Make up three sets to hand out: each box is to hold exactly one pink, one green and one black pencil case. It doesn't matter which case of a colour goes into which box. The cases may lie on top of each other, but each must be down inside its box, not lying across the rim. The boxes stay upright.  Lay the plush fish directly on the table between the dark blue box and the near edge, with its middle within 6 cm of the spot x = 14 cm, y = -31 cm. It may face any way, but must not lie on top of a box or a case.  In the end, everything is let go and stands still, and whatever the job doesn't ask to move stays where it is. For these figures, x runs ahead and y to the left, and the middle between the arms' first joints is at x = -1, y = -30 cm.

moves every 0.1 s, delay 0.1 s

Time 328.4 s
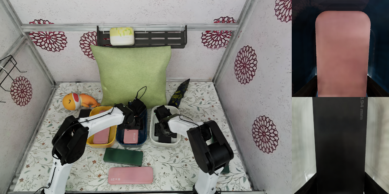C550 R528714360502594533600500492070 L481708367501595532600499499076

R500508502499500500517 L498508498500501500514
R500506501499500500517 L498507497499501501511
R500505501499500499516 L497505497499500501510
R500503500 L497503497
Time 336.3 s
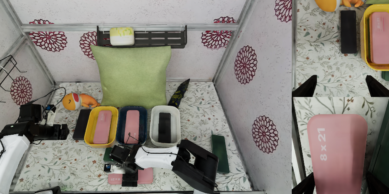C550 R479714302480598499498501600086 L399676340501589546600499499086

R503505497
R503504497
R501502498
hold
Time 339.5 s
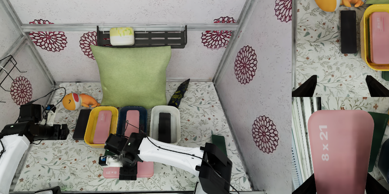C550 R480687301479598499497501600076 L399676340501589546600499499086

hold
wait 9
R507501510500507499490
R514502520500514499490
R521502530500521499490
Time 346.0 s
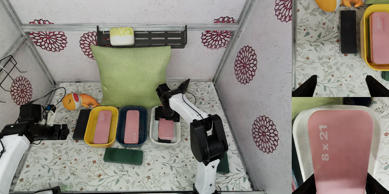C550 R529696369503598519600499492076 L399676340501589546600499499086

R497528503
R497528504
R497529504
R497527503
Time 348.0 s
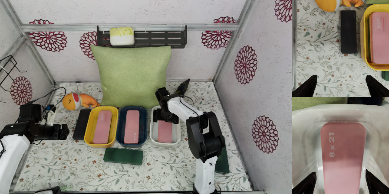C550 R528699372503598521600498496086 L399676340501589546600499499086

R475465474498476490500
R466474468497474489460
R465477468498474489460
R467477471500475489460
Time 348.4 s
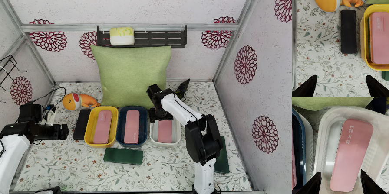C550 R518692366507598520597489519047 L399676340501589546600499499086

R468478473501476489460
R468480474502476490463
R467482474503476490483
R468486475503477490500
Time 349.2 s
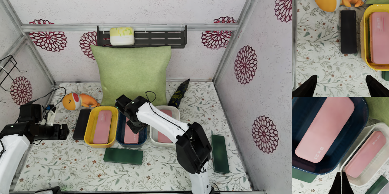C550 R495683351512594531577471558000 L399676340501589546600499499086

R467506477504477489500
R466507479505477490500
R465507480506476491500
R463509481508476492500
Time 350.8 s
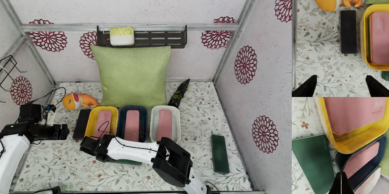C550 R463696332501583556515445582000 L399676340501589546600499499086

R494512496503492498500
R496513495503492498500
R496512495503492498500
R497509496502494499500
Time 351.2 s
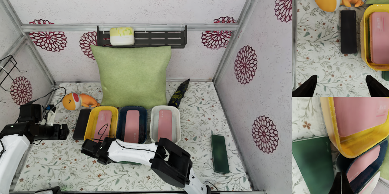C550 R463699332500582557510443582000 L399676340501589546600499499086

R496505496502495500500
R496502496502496500500
R498502496501497499500
R499502495
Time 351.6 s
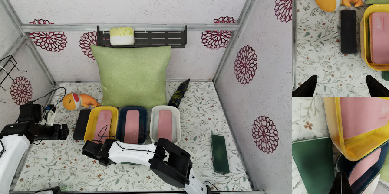C550 R462700332498582558509443581000 L399676340501589546600499499086

R499502495
R499502496
R500501497
hold
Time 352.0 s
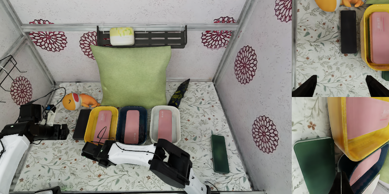C550 R462701331498581558507442581000 L399676340501589546600499499086

hold
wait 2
R500503503501500502500
R500508505
R500514510
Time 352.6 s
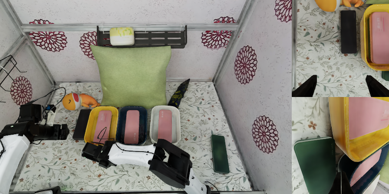C550 R463703331498581558506442581000 L399676340501589546600499499086

R497515515
R496517516
R498520518
R501521515
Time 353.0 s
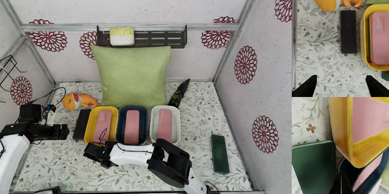C550 R461705333495580559507441580000 L399676340501589546600499499086

R501519513
R500516510
R500515510
R501515509
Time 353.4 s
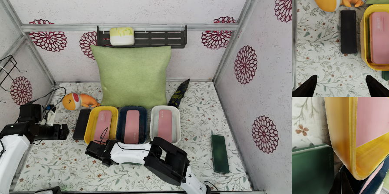C550 R461708336495580560507440580000 L399676340501589546600499499086

R502516509
R502516508
R502516508
R502514506
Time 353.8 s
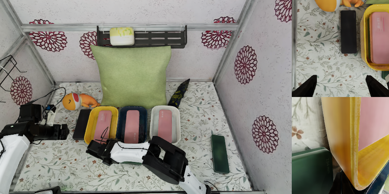C550 R461710338495580560507440580000 L399676340501589546600499499086

R503512505
R503510504
R503510503
R503510503
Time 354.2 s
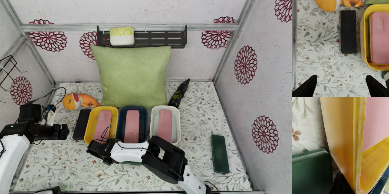C550 R461711338495579561507440580000 L399676340501589546600499499086

R503510503
R503509502
R501506501
R500503499
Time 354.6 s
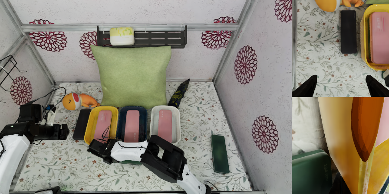C550 R461713339496580560507441580000 L399676340501589546600499499086

R500502499
R501502500
hold
hold
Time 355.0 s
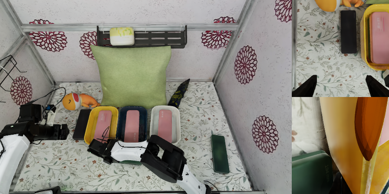C550 R461713339495581559507441581000 L399676340501589546600499499086

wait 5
R501501496 L502501512500496499500
R500501491 L504502524501492499500
R500501483 L505502537502487498500
R499501476 L506498545504484498500
R500501472 L504495549506482497500
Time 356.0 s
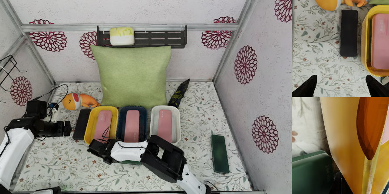C550 R461714338496581559508441581000 L401679347499591542600498507086

R498499468 L503495550507480497500
R498499468 L503496549507480497500
R499498469 L504497548506480498500
R500498476 L504497548506480498500
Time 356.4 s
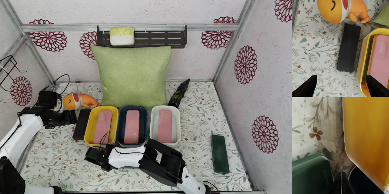C550 R460714332496580560507440580000 L402680359495590544598495521086

R501498482 L504497548506480498500
R502485488498500502500 L504498547506480498500
R501472490497500502500 L504498546506480498500
R501458491495499503500 L505499545505480498500
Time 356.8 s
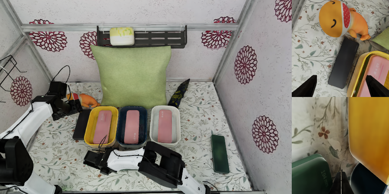C550 R461714330498580560506440580000 L404680376488589545592492539086

R498443493493498506500 L504499543505480498500
R492443495495498509500 L503499530504485499500
R499445492491496512540 L502502527502485499500
R510453487487494513540 L503503529502484500500
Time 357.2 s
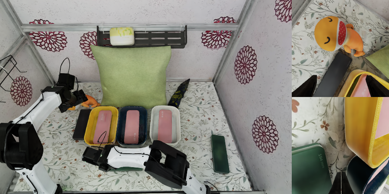C550 R461706328497584555506445584007 L405680387484587546585489551086

R521463480482492513540 L504505538502483500500
R525469476480491514540 L506509538501482500500
R521477475481490514540 L504512532501482500500
R517483475482489513521 L502512528500483500500
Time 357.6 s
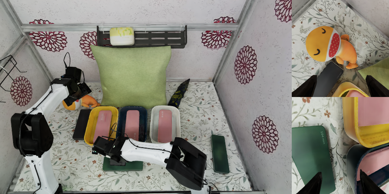C550 R472698324487592537507464593081 L406681402478586547576485564086

R510488477485490513505 L501513520500485501500
R505490480488490513500 L501513517500487501500
R500491484490491513500 L501516510499490502500
R496491487492492513500 L502516509499492502500
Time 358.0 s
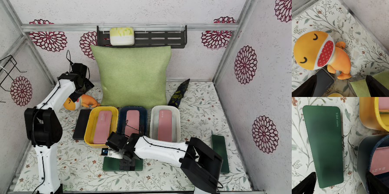C550 R479701319481596521502479598086 L407684410473585545567483572086

R492490491494493512500 L501515506498495502500
R491489493496494512500 L501514505499496502500
R490488494497494511500 L501513503499497502500
R490489495497495511500 L501513502499498502500
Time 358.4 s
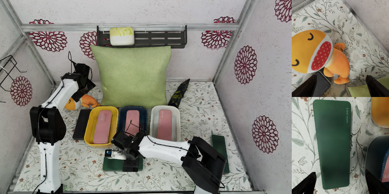C550 R480704317477597513500487599086 L407687411472585544565483574086

R490489496497495511500 L502513502
R490490497497495510500 L502514503
R490491497497495509500 L502516502
R490492497497495509500 L502518501
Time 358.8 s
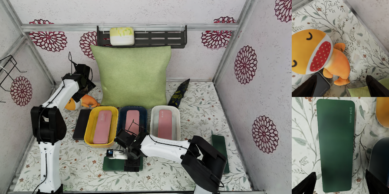C550 R480705317473596507498492600086 L407688412472585544565483574086

R490492496498496508500 L502518500
R492492496499497506500 L501516499498499502500
R492492496500497505500 L501514499
R492492496500498505500 L501513499498499502500
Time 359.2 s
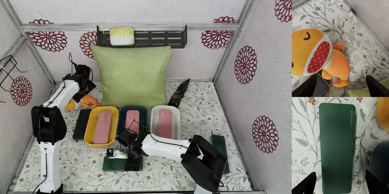C550 R479705317470595505496494600086 L407689413472585544565483574086

R493492496500498505500 L501513498498499502500
R493492497500498505500 L501513498498499502500
R494492497501498504500 L501512498
R495492498501498503500 L502508499
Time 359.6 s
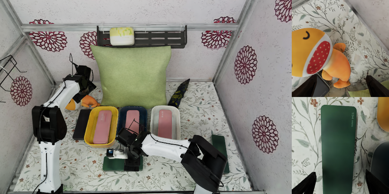C550 R479705317469595504496494600086 L407691412471585543565484575086

R496492498501499503500 L501503500
R498493499
R498494500
R499497500
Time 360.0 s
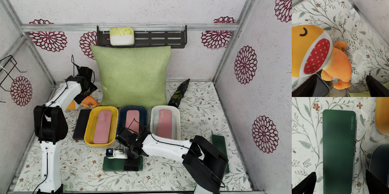C550 R478703317466594505495493600086 L407693412470585543564485575086

hold
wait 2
R498509498496502499500 L500510499
R494517495492504499500 L501522499
R495522495492504499500 L501527499
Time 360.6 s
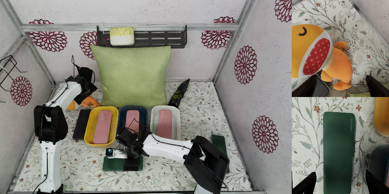C550 R477703316465594503496495600086 L407697411470586541564487575086

R496526497493503499500 L502522503
R498523498496502499500 L502515507504500499500
R499520499497502499500 L502514507503500499500
R499518499 L502513505
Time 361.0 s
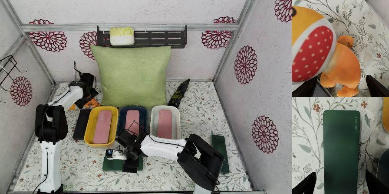C550 R476708315465594500497499600086 L407704411470586541564486575086

R499518500 L501514504
R500518500 L501513502
R501518499 L501512502
R501518499 L501511502
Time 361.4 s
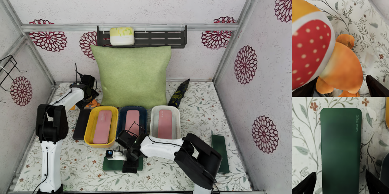C550 R476711316465594500497499600086 L407707411470586542564486575086

R501518499 L501511502
R501515499 L501511501
R502513499 L501512501
R502511499 L501509501
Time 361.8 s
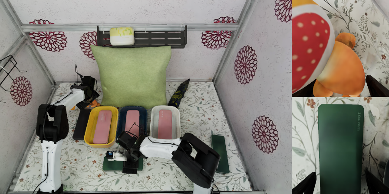C550 R476713316465594500497499600086 L407709412470585542564485575086

R502511499498501498500 L501507501
R502511498498501498500 L501505501
R503511498498501497500 L501504500
R503509498498501498500 L501504500
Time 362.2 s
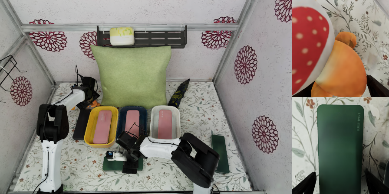C550 R476714316465594500497499600086 L407710412470585543564485575086

R502505499 L501504500
L501504500
L500503500
hold
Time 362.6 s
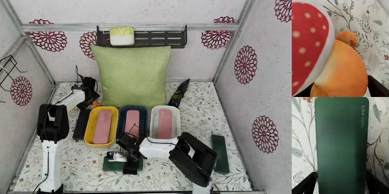C550 R476715315466594499498500600086 L407711412470585543564485575086

hold
hold
R500500500500500500460
R500500500500500500460
R500500500500500500460
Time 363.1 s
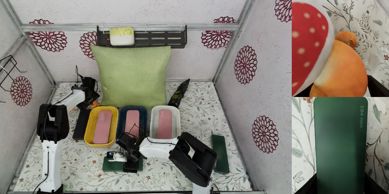C550 R476715315466594499498500600070 L407711412470585543564485575086

R500500500500500499460
R500498500500500499460
R500497500
R500486500
R500475500
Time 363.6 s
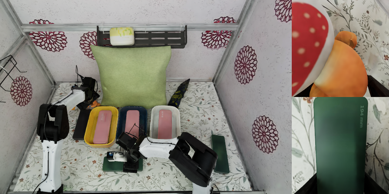C550 R476715315466594499498501600070 L407711412470585543564485575086

R500458501
R499443501
R498431502502500503490
R499428500502500503490
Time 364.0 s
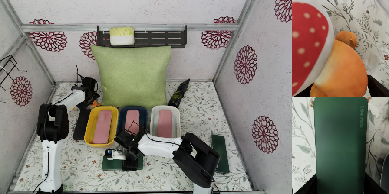C550 R475704316467595498498501600070 L407711412470585543564485575086

R503440498
R506453495
R508470494
R507480495
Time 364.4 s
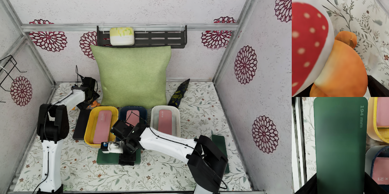C550 R475691316467594499498501600070 L407711412470585543564485575086

R504483497
R501483499
R499482500502499503490
R498482501502499504490
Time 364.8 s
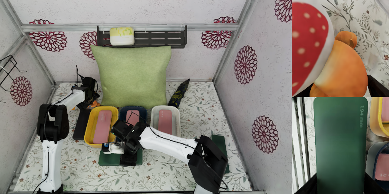C550 R477691315470595497498503600070 L407711412470585543564485575086

R497483501502499504490
R498488501502499503490
R499495501
hold
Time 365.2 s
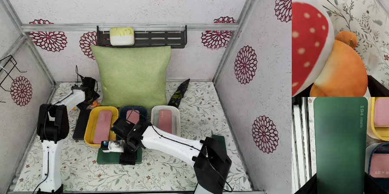C550 R476687315466594499498501600070 L407711412470585543564485575086

R501502501
R500502501
R500502501
R500502501
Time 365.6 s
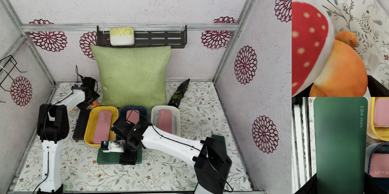C550 R476686315466594499498500600070 L407711412470585543564485575086

R500502501
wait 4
R501502509500509499490 L501500500500500500460
R502502518500517499490 L500501500500500500460
R503501525500524499490 L500499500501499501460
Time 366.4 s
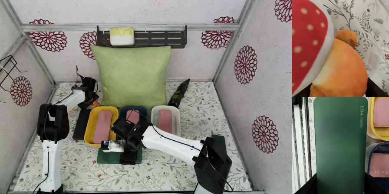C550 R476686316466594500502501600070 L408711412471586542564485575069

R502501530501528499490 L499498500501499501460
R501502531501530499490 L499498500501499501460
R501503531501531499490 L499497500501499501460
R501503531501531499490 L499496500
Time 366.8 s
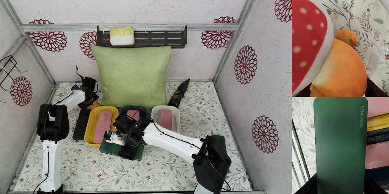C550 R477686323468594507524501597070 L408711412471586542564485575069

R502502532501532499490 L499494500
R502502533501532500490 L494486497
R502502533501532500490 L489479494
R503503532501532499490 L488468494
